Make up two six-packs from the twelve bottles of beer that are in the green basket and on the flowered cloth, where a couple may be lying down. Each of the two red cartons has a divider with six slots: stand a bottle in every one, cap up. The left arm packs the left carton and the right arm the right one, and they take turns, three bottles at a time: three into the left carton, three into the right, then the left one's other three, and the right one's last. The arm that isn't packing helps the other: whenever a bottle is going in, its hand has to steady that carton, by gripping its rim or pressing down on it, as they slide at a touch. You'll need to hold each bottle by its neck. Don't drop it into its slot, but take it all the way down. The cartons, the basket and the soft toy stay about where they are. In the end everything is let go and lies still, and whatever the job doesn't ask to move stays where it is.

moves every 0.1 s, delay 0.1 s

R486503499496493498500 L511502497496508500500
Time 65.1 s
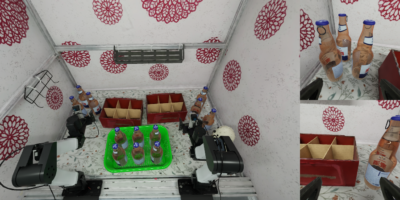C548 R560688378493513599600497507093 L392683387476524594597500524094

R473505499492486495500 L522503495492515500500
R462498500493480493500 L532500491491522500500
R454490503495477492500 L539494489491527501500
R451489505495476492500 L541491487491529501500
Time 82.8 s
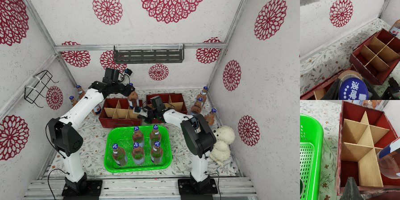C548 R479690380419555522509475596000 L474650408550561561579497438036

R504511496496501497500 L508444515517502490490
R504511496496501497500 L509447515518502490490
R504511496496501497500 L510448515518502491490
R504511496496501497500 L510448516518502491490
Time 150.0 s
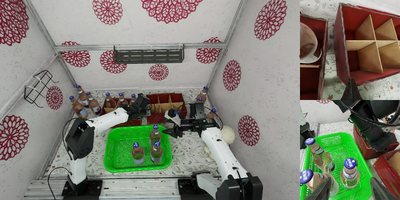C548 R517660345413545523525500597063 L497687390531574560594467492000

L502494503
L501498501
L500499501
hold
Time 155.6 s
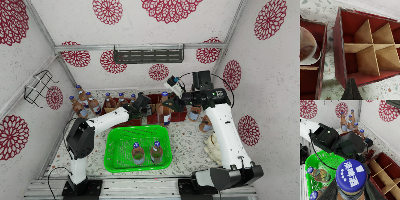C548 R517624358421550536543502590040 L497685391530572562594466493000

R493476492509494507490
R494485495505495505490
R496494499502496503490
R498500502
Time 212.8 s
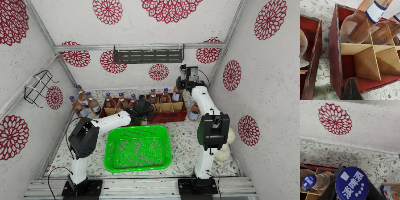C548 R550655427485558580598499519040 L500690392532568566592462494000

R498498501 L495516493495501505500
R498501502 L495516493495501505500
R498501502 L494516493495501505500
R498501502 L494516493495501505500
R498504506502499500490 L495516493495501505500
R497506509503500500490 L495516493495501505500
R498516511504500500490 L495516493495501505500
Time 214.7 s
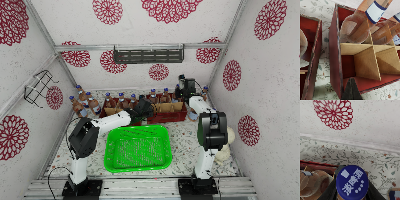C548 R550673427484553583598498520040 L500690392532568566592462494000

R501562490485501498490 L495516493495501505500
R502563489484501498490 L494516493495501505500
R501557490485501498525 L494516493495501505500
R501547491487501498525 L495516493495501505500
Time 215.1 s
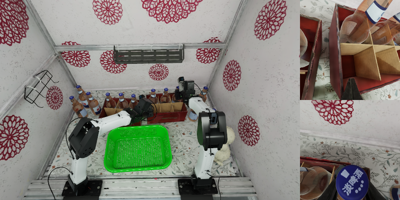C548 R550677427484556581598499520040 L500690392532568566592462494000

R502530488491501499522 L491498487493501506500
R503534476486501499500 L486480482492501508500
R504540469482501499500 L488456482493501506500
R505549466479501498500 L492433485497501502500
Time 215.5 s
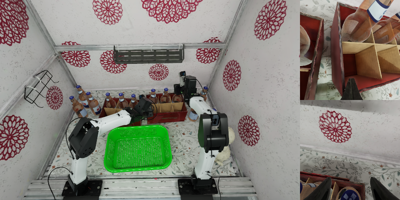C548 R550660430484538591598495520063 L499689391530571564594465495000

R505573470473501498500 L495437488
R505595475467501498500 L499442495504501496500
R504610479464501498500 L502450498506501494500
R504615480463501498500 L505453502508501492500
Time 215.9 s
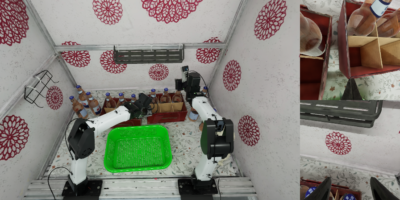C548 R549647427482527595598493520063 L496685387523579557596473498000

R504615480463502498500 L508451504509501491500
R505614481463502498500 L509450506510501490500
R505606482465502498500 L509453506510501490500
R504593483468502498500 L506464504508500492500
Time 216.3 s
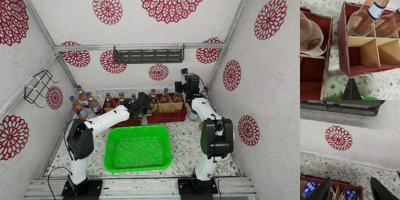C548 R549654426482533593598494521063 L496680387525577558596471497000

R503574483473501498500 L505481504505500495500
R504544480479501499500 L504497503
R504519480484501499500 L502506502
R503504480488501499500 L501507501
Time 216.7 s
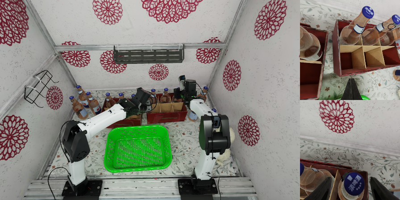C548 R549670424483549586598497521063 L497671387530571563594465495000

R504495482491501500500 L500508501
R504487483494501500500 L500508501
R503481485496501500500 L500508501
R504478486496501500500 L500508500
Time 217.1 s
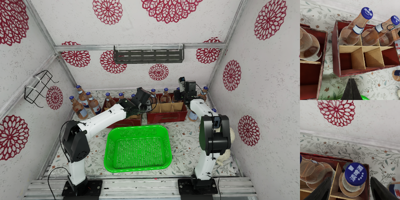C548 R550672422483554583598498521063 L498671388530571563594465494000

R504479487496501500500 L500508500
R504481487496501500500 L499507500
R504484486496501500500 L499506500
R504487487496501500500 L499503500
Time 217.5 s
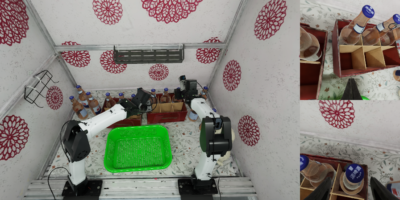C548 R550669421483554583598498521063 L498672388530572563594466495000

R504488488496501500500 L499503500
R504489489497501500500 L499502500
R503489490497501500500 L499502500
R503488490497501500500
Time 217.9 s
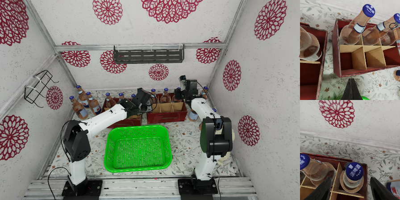C548 R550669420483554582598498521063 L498672388530572563594466495000

R503489490497501500500
R503490491
R502495493497500500500
R501504494496500500500
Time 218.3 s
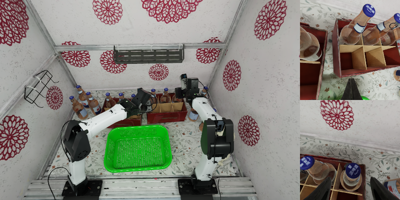C548 R551664419484553583598498521063 L498673388530572563594466495000

R500510496495500500500
R500509497496500500500
R499506499
R499503501
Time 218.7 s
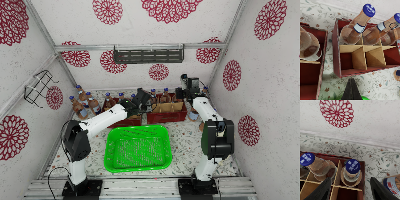C548 R551665417484556581598498520063 L498673388530572563594466495000

R500502502
R499501502
R499501502
R500501502
R500501502
R499501502
R499502502
R500502502
R500502502
R500502502
R500500501
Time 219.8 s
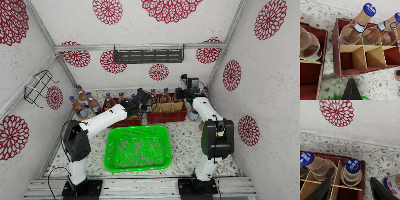C548 R551666417484557581598498520063 L498673388530572563594466495000

hold
hold
hold
hold
hold
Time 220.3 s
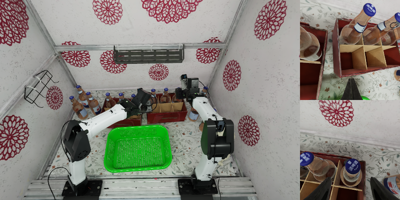C548 R551666418484557581598498520063 L498673388530572563594466495000

hold
R491500493500501503500 L485498503500501503500
R482500486500501506500 L471495507501502505500
R480501483500502507500 L468493507501502506500
R473502478499501507500 L460484509503502505540
R470498479500501508500 L459473508505502504540
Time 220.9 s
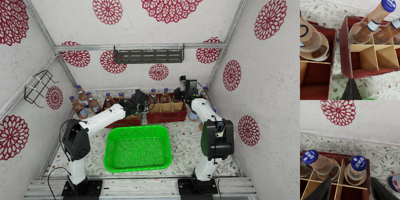C548 R547667416483557580598502520063 L491678390525576561596472496007

R469497478501501508500 L457468506506502503540
R477498483501501506500 L469469505505503502525
R477499483500501506500 L468474504505503502518
R476500483500501507500 L466477504504503503506
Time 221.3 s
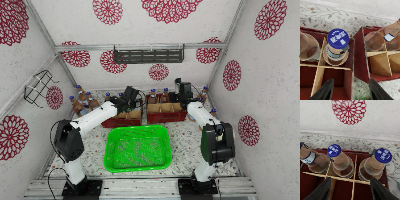C548 R538668411478556580598508521063 L478674393520575563597476497061

R470502480500500507500 L459477504504502503500
R476501482500500506500 L468475504505501502500
R477500483500500506500 L468475503505502502500
R477500483500500506500 L467476502505502502500
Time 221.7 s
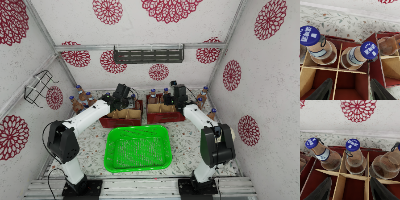C548 R529669407474555579597513522063 L466672396516575564598480499063

R471502479500500507500 L460477503505502503500
R477501482500500506500 L467477503505501502500
R477501482500500506500 L467476503505501502500
R478501482500500506500 L466477501505502503500
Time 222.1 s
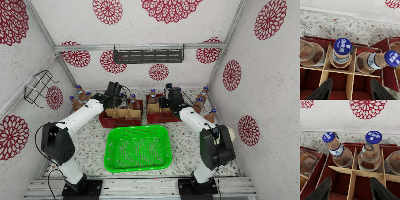C548 R521671403470555578595519524063 L455670399512575565599483501063

R473502479499500507500 L460478501505502503500
R478501481499500506500 L467479500505502503500
R479501481499500506460 L467478501505501503500
R479502481500500506460 L467478501505502503500
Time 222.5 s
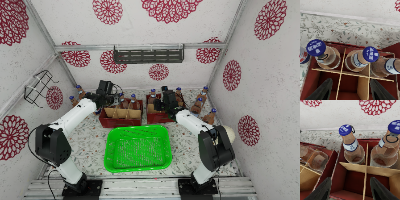C548 R512672399465554577594524526054 L443669400508575566599487503063

R474504477499500507460 L461479501505501503500
R478502481499499505476 L468480499505501503500
R480502481499500506488 L467479499506501503500
R480502481500500506500 L467479500506502503500
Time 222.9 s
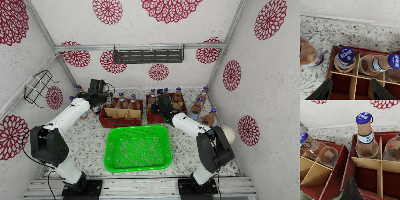C548 R504674394461554575592529527000 L431668402504574567599490506063

R475505477499500506500 L462478502506501504500
R480503480499500505500 L469478502507501503500
R482502481499500506500 L469478502507501503500
R483504481499500506500 L468478503507501504500
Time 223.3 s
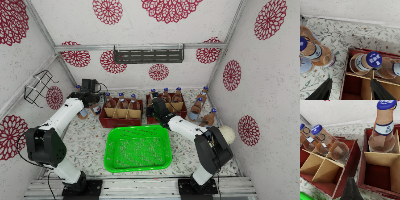C548 R496676389456552573589534529000 L419668402499575567599494509063

R480507478498500506500 L464478505508501504500
R481506480499499505500 L469478505508501503500
R486507483499500504500 L473479505508501503500
R491509487499501503500 L480480504507502503500
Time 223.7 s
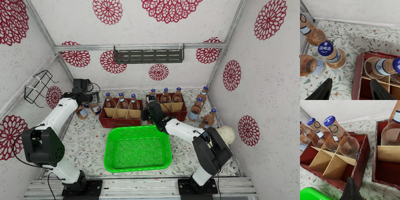C548 R488677384452551571587539531000 L407668403494574567599497512063

R493512487 L482482504507502503500
R493513488498500501500 L484483503507502502500
R495514489 L486483504506502502500
R497515491 L489484503506502501500
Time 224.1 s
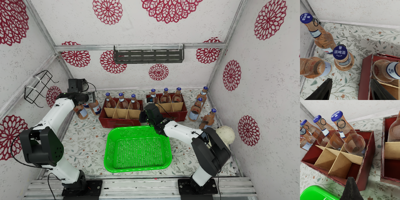C548 R485677381450549571585541532000 L401667404492573568599499512063

R498516491497501499500 L492484504506502501500
R499517491497501499500 L492484504506502501500
R499517491497501499500 L492484504506502501500
R499517491497500499500 L492485504505502501500
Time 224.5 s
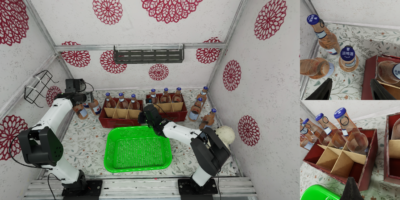C548 R483678380449549571585542532000 L398667404491572569599500513063

R500516492497500499500 L494485504505502501500
R501515493497500498500 L497485504505502501500
R502514493497501498500 L499485504505502501500
R502513493497500498500 L500485505505502501500
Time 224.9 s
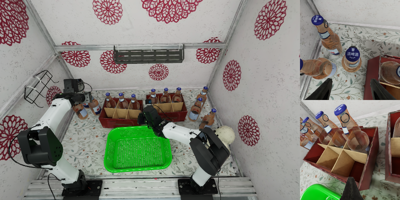C548 R483679379449549571585543532000 L396667404490572569599501513063

R502513494497500498500 L500485505505502501500
R502513494498500498500 L500485504505502501500
R502512495 L500486504505502500500
R502509496 L500486504505502500500
